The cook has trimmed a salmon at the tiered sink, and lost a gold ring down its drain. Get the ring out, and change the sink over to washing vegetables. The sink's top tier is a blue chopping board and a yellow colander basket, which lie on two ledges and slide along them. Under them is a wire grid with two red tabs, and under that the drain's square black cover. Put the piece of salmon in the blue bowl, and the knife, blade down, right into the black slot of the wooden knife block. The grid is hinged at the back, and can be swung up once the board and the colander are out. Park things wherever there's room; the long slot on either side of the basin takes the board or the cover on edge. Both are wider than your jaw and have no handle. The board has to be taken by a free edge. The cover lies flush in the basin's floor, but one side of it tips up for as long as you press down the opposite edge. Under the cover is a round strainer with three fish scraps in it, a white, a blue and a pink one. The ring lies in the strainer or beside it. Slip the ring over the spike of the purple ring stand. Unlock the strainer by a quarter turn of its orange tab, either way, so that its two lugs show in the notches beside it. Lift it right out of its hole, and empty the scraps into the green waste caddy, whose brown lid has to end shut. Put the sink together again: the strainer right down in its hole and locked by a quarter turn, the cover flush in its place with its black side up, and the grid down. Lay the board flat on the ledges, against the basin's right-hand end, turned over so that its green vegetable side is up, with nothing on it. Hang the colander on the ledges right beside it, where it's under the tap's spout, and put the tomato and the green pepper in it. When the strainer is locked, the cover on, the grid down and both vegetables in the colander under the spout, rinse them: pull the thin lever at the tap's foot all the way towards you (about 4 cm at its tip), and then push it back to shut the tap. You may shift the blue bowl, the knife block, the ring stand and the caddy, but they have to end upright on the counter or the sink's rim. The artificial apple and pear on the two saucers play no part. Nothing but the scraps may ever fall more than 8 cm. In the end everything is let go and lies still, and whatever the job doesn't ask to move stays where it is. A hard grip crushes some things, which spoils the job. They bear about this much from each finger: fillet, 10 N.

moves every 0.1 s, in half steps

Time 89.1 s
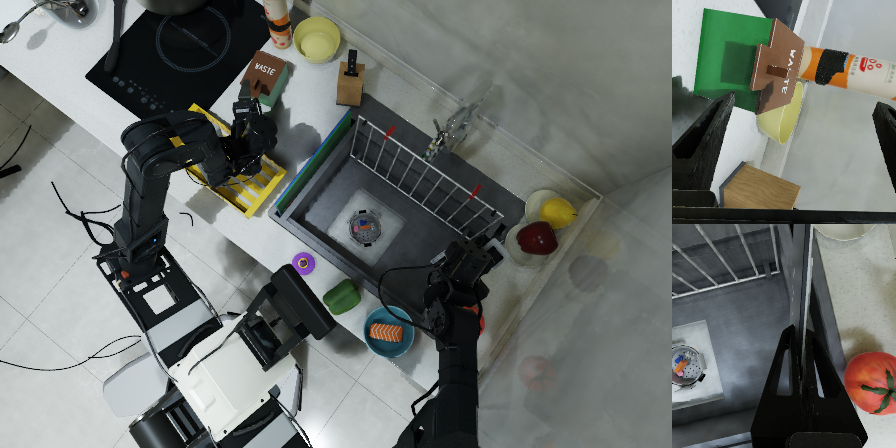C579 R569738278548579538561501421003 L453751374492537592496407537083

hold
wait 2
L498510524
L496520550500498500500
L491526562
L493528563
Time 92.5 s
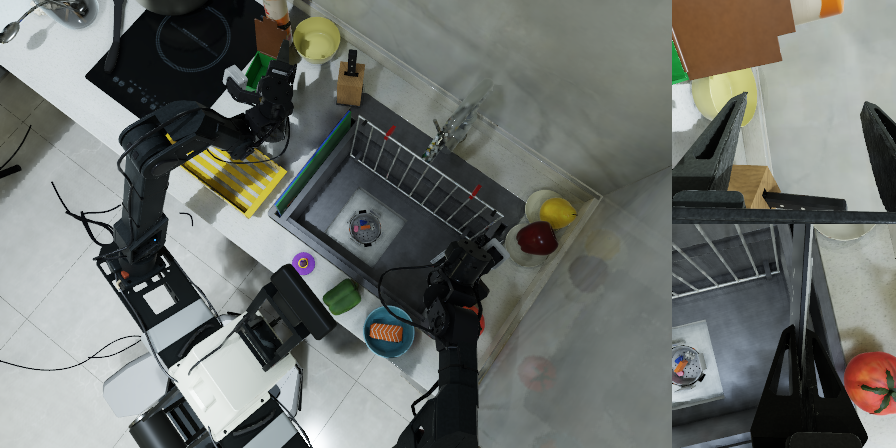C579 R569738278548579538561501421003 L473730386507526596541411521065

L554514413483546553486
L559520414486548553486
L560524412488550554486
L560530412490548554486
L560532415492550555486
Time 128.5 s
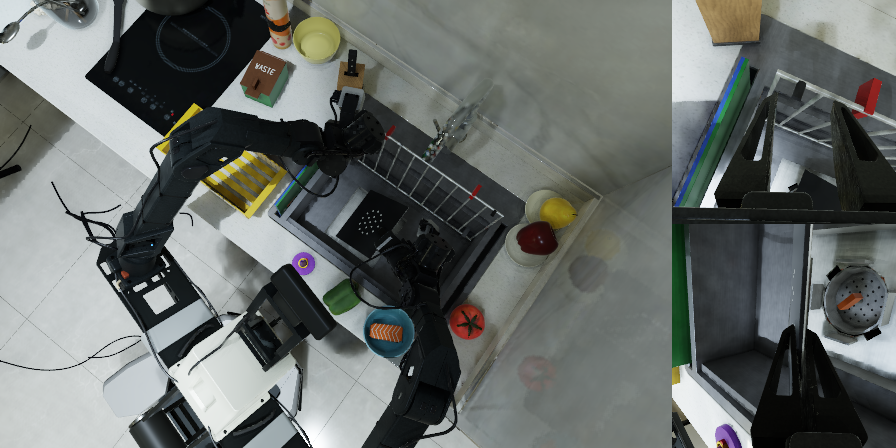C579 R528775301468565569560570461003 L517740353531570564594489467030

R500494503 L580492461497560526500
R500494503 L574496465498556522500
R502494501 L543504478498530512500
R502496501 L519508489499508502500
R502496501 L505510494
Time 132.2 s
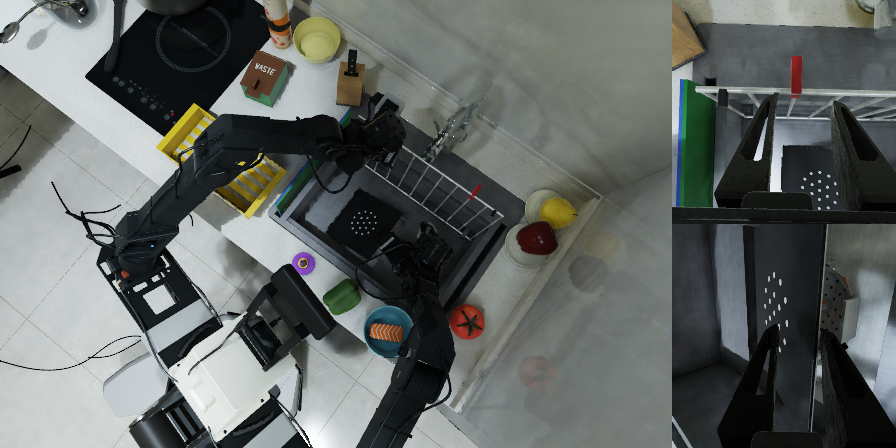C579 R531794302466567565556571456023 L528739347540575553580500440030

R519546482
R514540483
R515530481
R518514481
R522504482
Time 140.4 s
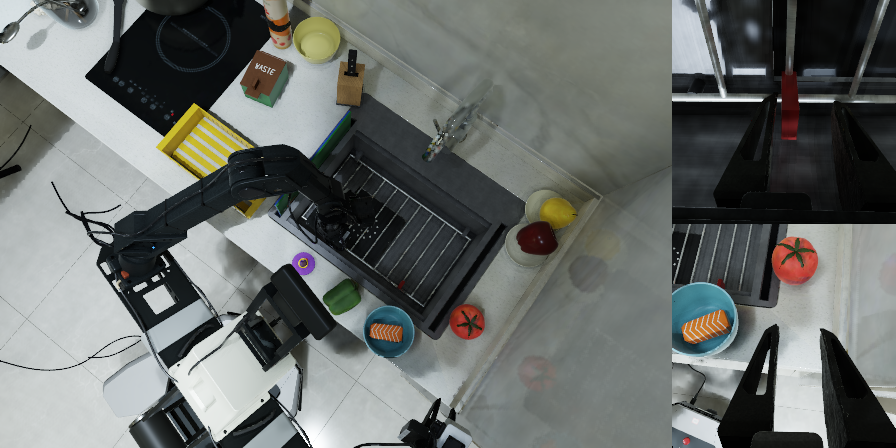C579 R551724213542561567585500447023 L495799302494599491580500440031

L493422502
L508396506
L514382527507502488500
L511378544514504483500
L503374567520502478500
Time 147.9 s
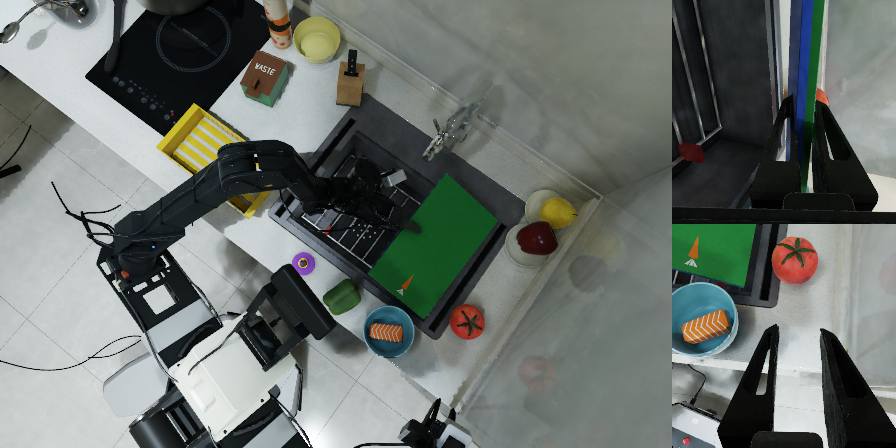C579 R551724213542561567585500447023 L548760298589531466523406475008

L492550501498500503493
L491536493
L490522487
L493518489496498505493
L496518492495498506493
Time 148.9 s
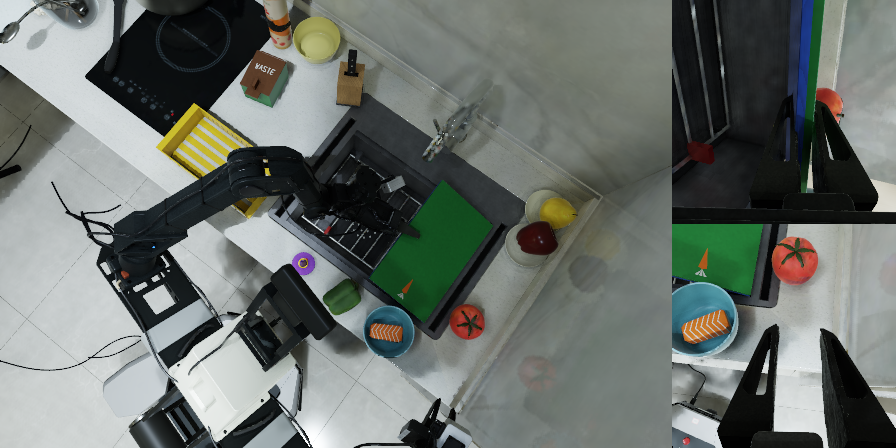C579 R551724213542561567585500447023 L548766296589531466526405480012

L504510498500498503529
L497514498499500504521
L496518499
L496518499
L494520501
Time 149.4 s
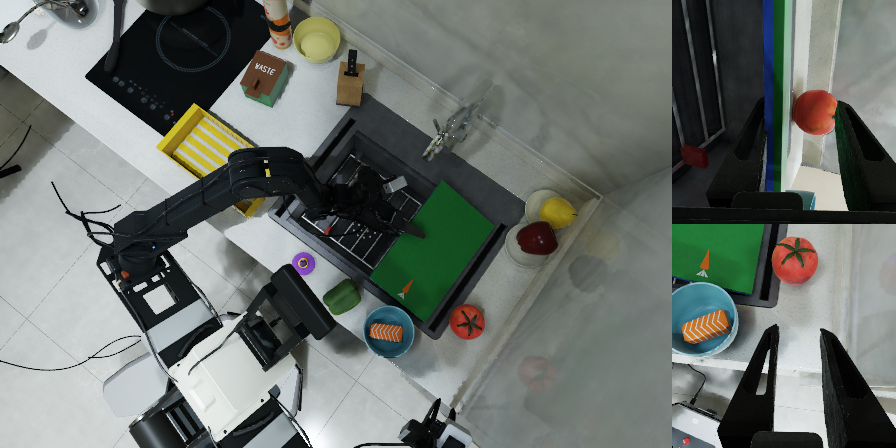C579 R551724213542561567585500447023 L549766296589531466525405481035

L494518501
L500526497
L507534495
L507546495
L503556500
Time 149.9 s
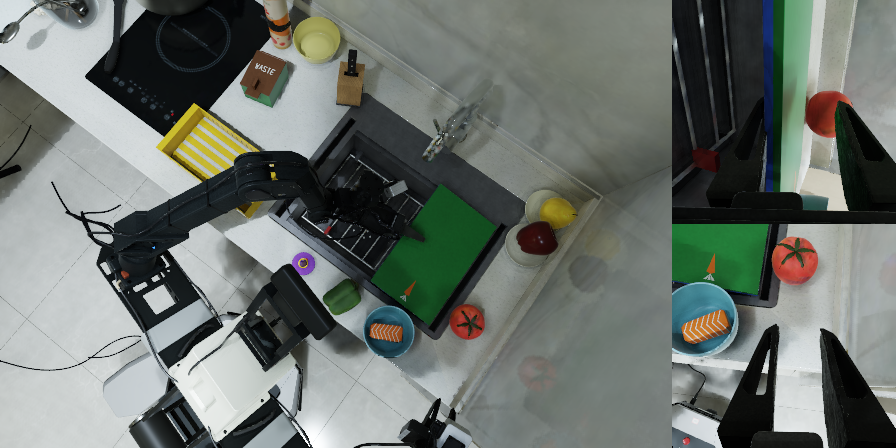C579 R551724213542561567585500447023 L550771295588532466526406481035

L499562502
L498564503
L497544500
L497522500
L499506502
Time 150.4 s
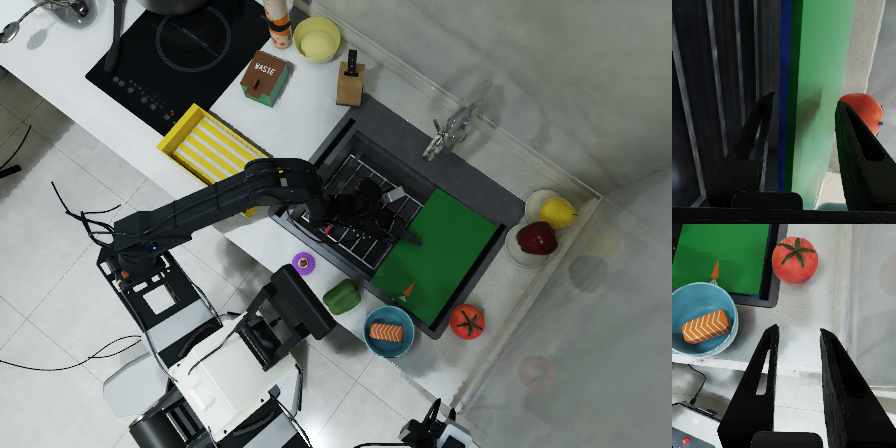C579 R551724213542561567585500447023 L550780294588532466527406481035

L499504504
L499504504
L499504504
L498502503
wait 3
L468494518
L435486533
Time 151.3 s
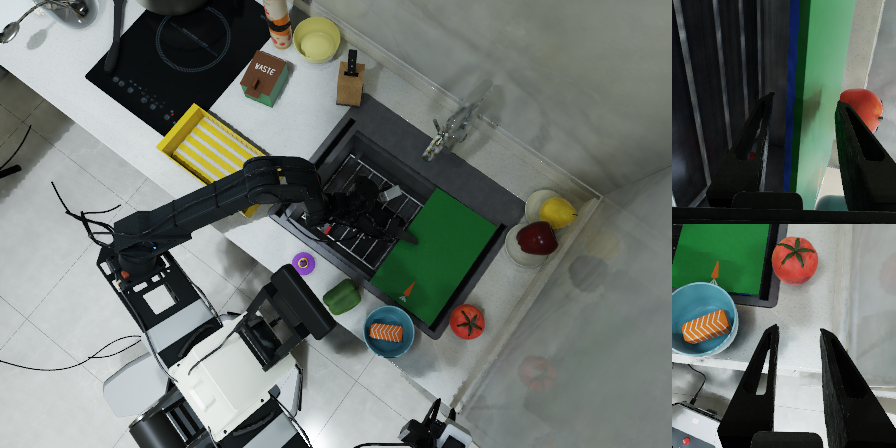C579 R551724213542561567585500447023 L548781295588532465526405481035

L410476551501494506500
L401462557498490512500
L389450550492478532491
L383438545487466551491
L376424537488462554494
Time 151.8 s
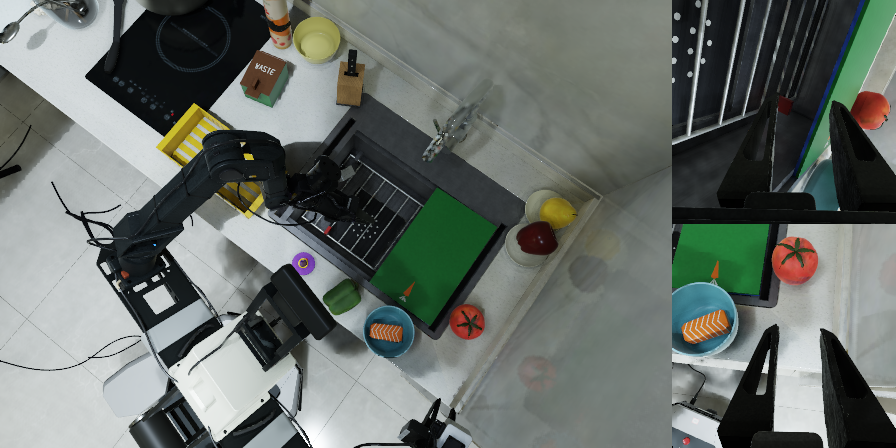C579 R551724213542561567585500447023 L518777308579557477558418496028

L375412536491460549500
L371414533491458547500
L372416529492458542500
L372424529494460539500
L368430528496458537500
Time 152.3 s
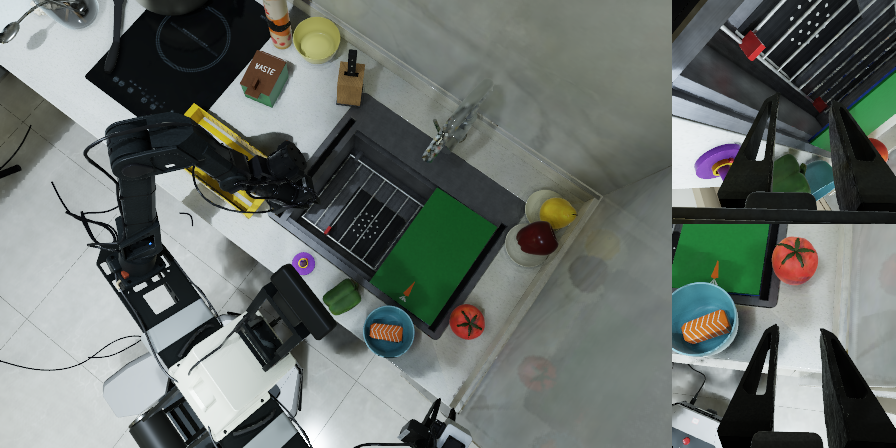C579 R551724213542561567585500447023 L485764314550587495583454530028

L365442528499456537500
L365452531501456537500
L363466531504456539500
L360476531508456542500
L358486530511456547500
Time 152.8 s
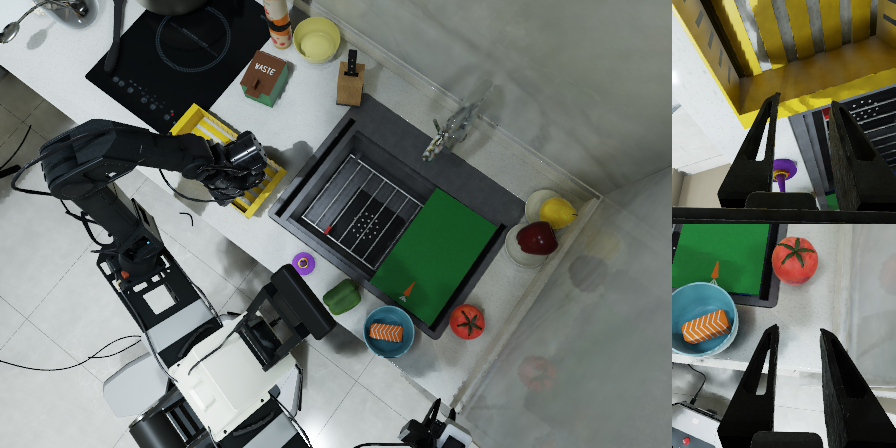C579 R551724213542561567585500447023 L449758322512599509577485563028

L358494530513456548500
L380500522510462542500
L398504516509466537500
L443502508505482522500
L479500501501494508500
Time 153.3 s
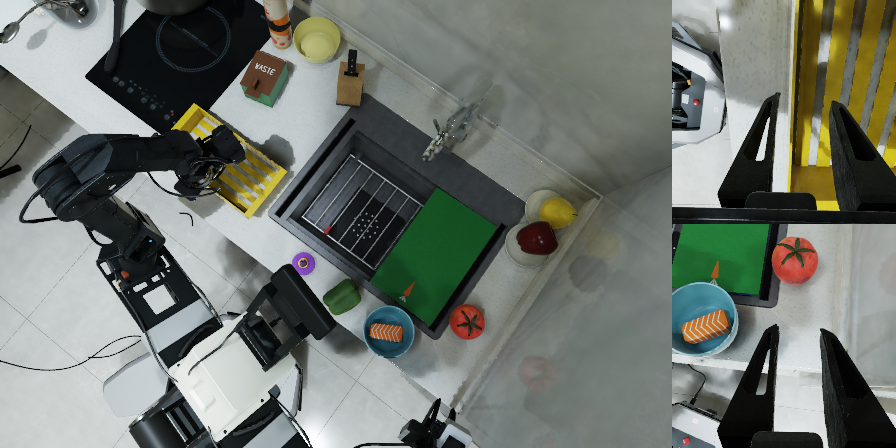C579 R551724213542561567585500447023 L427758326481597515560499580028

L496500499
hold
hold
hold
L498532503
L496562505
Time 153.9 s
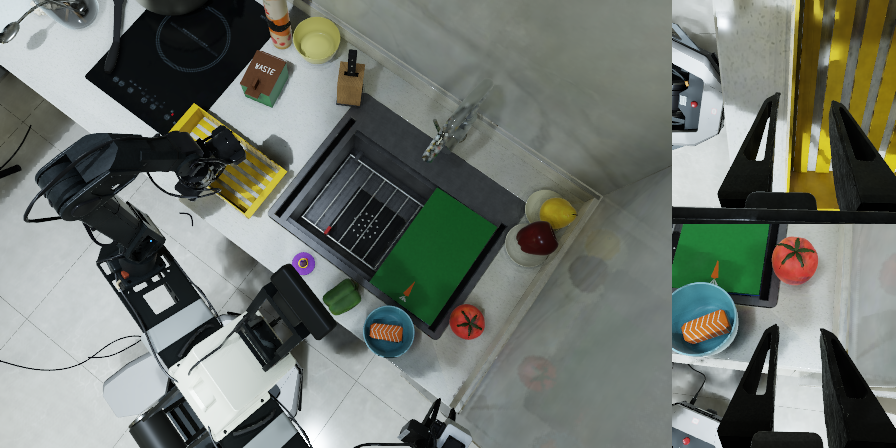C579 R551724213542561567585500447023 L426761327481597516560498580028

L489574504
L483572505
L488544503498500503472
L491518498498500503472
L500504500500502500487
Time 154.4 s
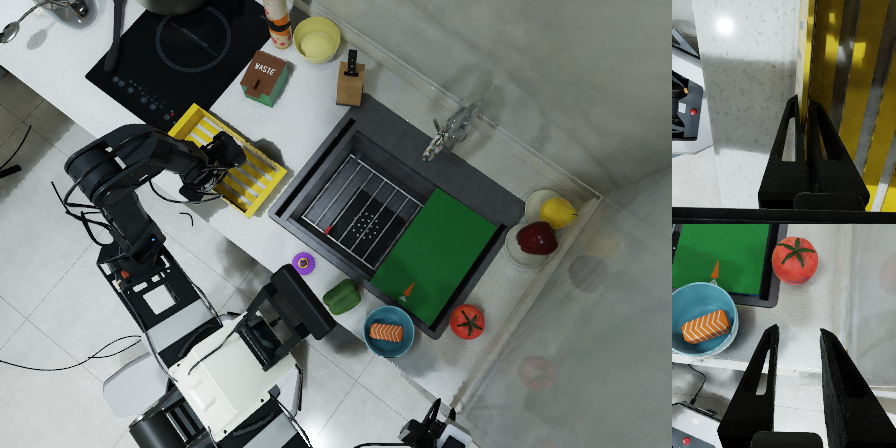C579 R551724213542561567585500447023 L424772328479597515560500580003

hold
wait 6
L502466501
L503430500
L509402505
L514394511506502492499
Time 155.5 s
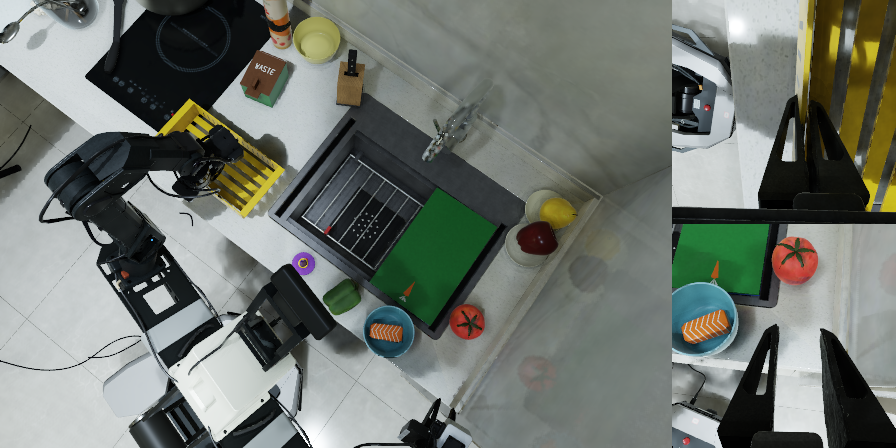C579 R551724213542561567585500447023 L424760327477597513561504579003

L533414511505520491498
L548436507503532492498
L579464504497548490498
L600482503494558488498
L621498499495562491498
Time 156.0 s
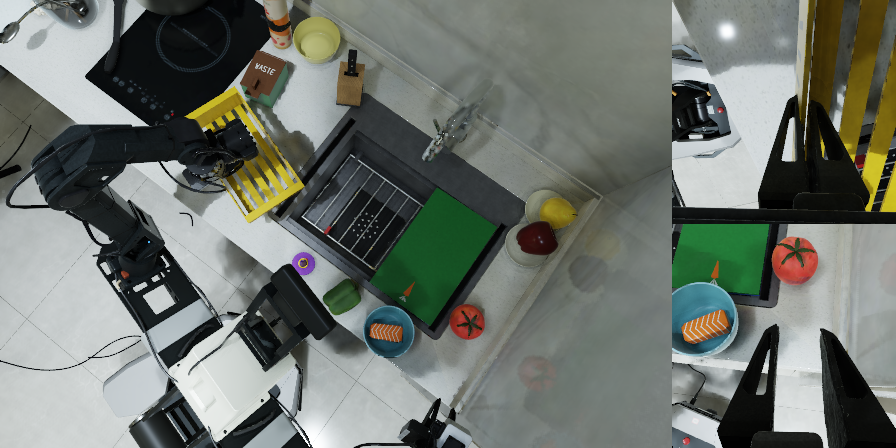C579 R551724213542561567585500447023 L439749328490598518586499552003

L631504497497564495498
L642512495501564496498
L645516495505562497498
L648518490507560498498
L647520489507558498498
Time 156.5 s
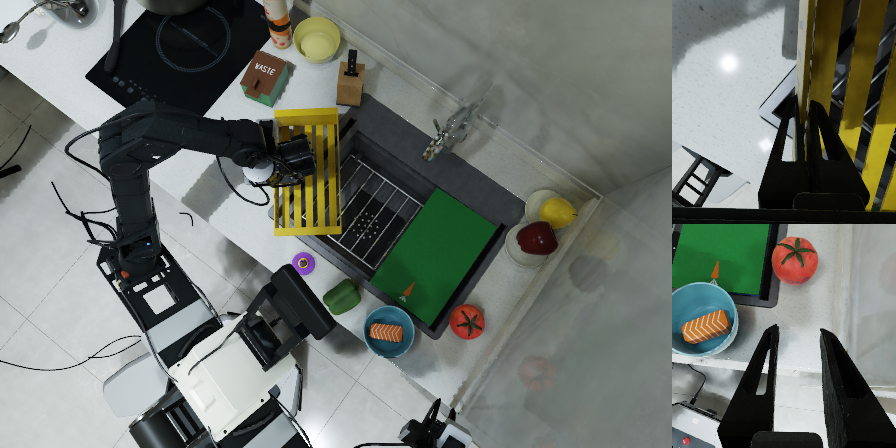C579 R551724213542561567585500447023 L473751327504597523600496497003

L647524489510558497498
L647526489510558497498
L635530488510556497498
L624534489511554499498
L587546490509540502498
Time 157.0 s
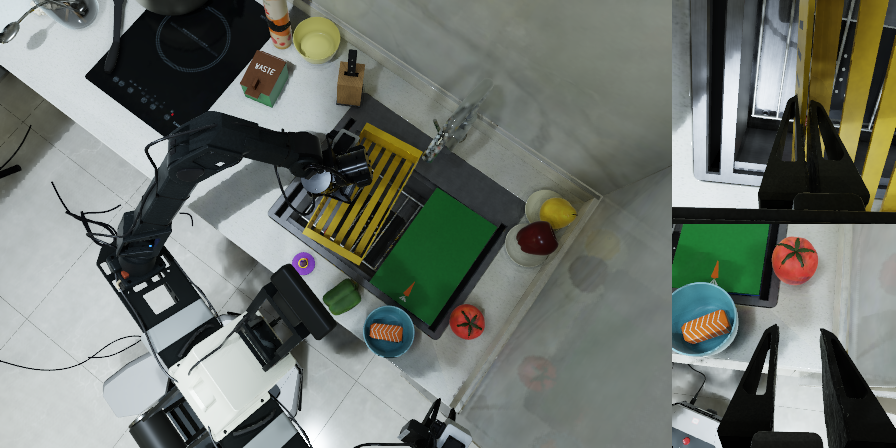C579 R551724213542561567585500447023 L504757326518595526585498448003

L559554491506528502498
L525564494503514502498
L511566499
L502540501
L500512500
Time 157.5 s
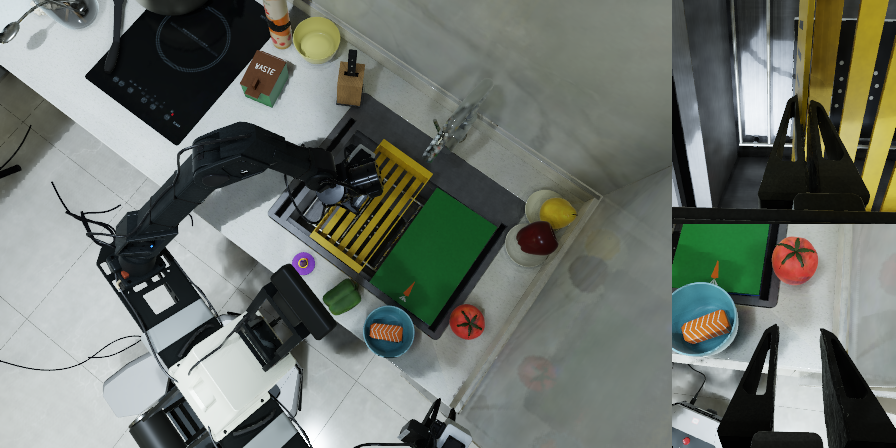C579 R551724213542561567585500447023 L508770325518595527580502440003

L506494502
L507490501
L507490501
L506490502
L506490502
L504492501
L502496501
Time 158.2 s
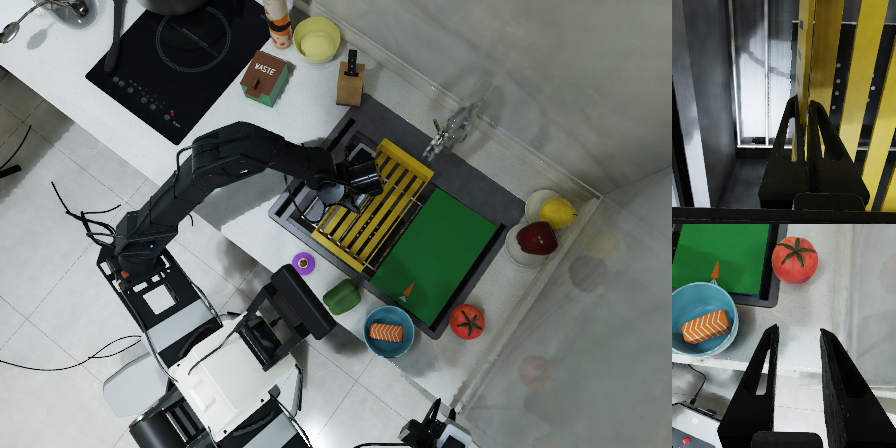C579 R551724213542561567585500447023 L509769325520594527580501440003

hold
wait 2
L501504498497500500498
L502508497496498502498
L502516497
L498526496
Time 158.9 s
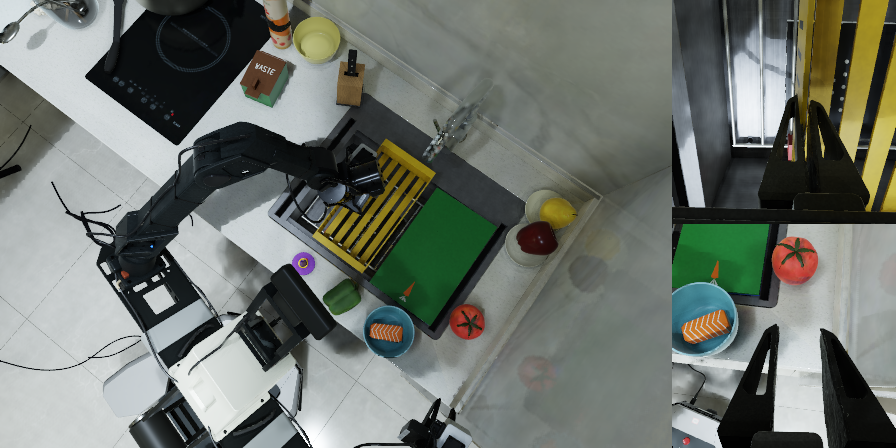C579 R551724213542561567585500447023 L510770324520595525580499440003

L492528491
L487526487
L490530490
L495534496
L499538502498502503498
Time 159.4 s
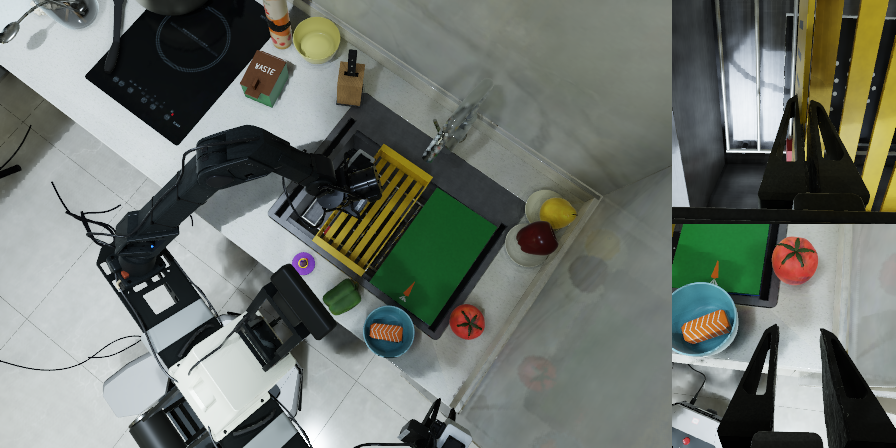C579 R551724213542561567585500447023 L510775323521595525580498441003

L502538504495502506499
L504536508495500506498
L507532508495500506498
L502530504
L500528500
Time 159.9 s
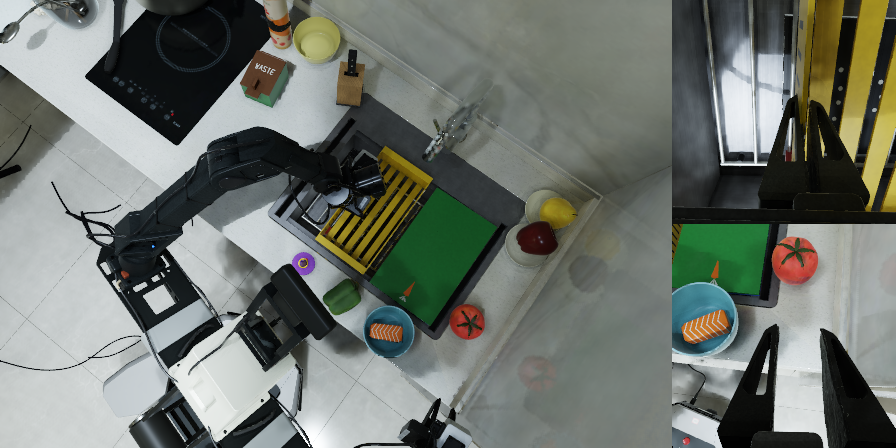C579 R551724213542561567585500447023 L511781324518596522580498441003

L495522491
L492514484
L494514485
L498512486496500505498
L502516488495502506498
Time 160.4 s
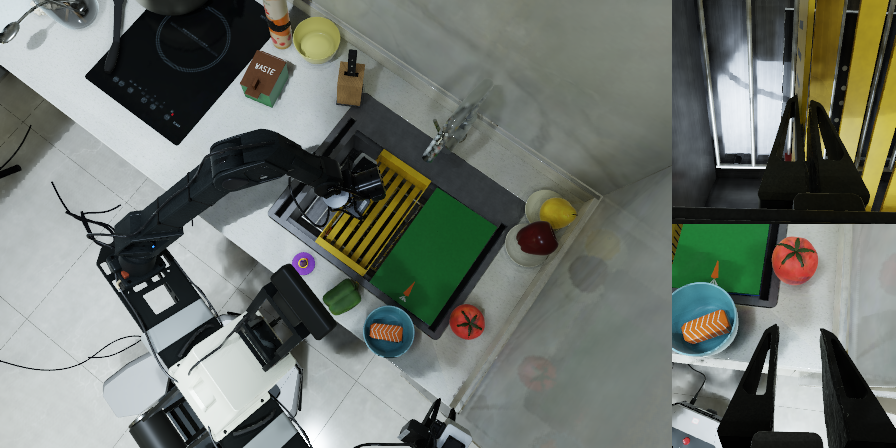C579 R551724213542561567585500447023 L511784324517596522581499441003

L505520491495502506498
L504516495
L502514497
L501508498
L498506499
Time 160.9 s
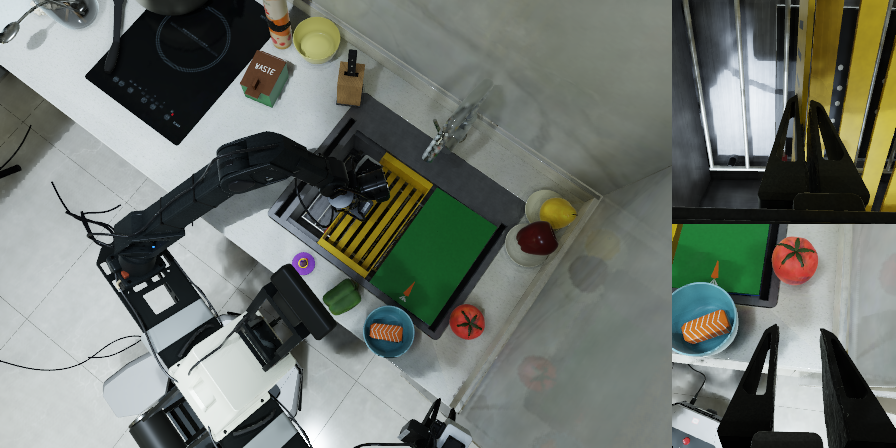C579 R551724213542561567585500447023 L512786323515597520580499440003

L497506498
L497506498
L497506498
L497504498
L497504498
hold
R502514527496494505493 L492502504
R505528555494488508493 L487500510
R509550592485484519488 L480498512
R527562604474494520489 L476498517
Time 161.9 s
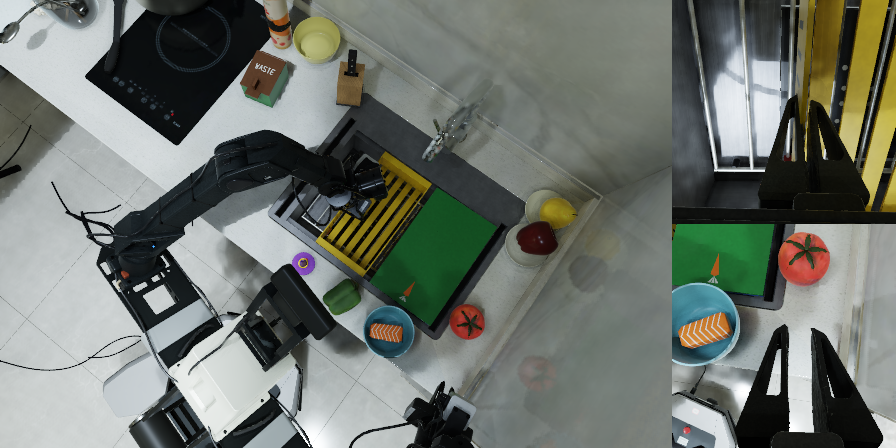C579 R554730223537569563587500450009 L511786324516597519580499440003

R536572613471498523492 L484498513
R544580609468502523495 L492498507
R550582604470506522500
R553580604474508520500
R554580602476508517500
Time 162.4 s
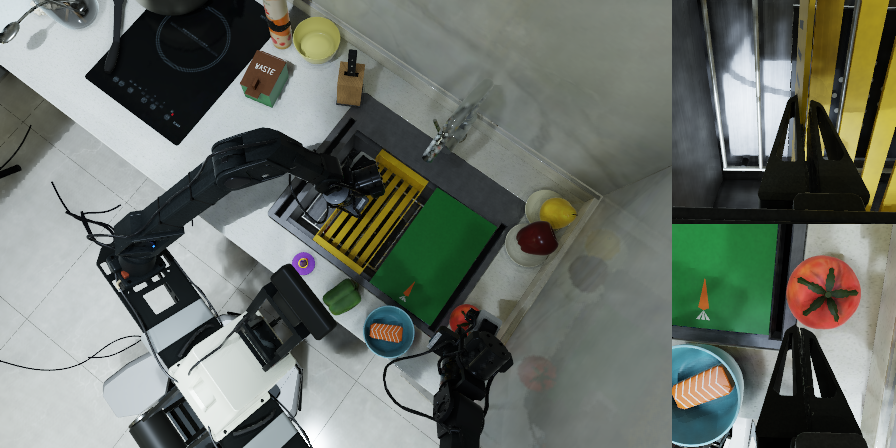C579 R566746248526586544584503445000 L509786325515597519580500440003

R554580602476506514500
R555580600477506513500
R555582600478506508500
R546574583485506506500
R536566570492504504500
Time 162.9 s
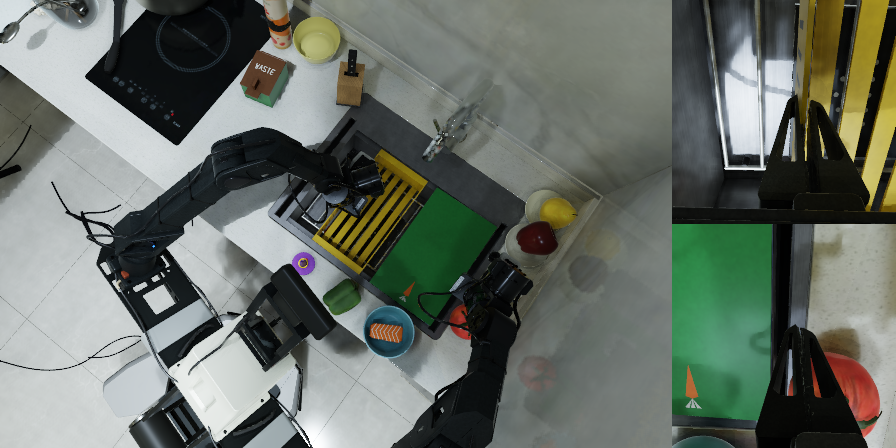C579 R578761269521593529580501440000 L509786325515597519580500440003

R519542541
R506520515
hold
R503496502
R503496502
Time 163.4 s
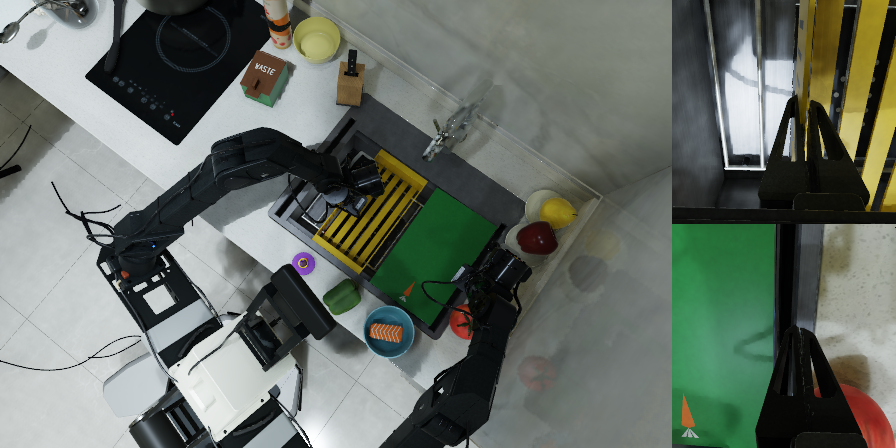C579 R580766272520594527580500440000 L509786325515597519580500440003

R503496502
R502496501
hold
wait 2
R500522500
R500544500
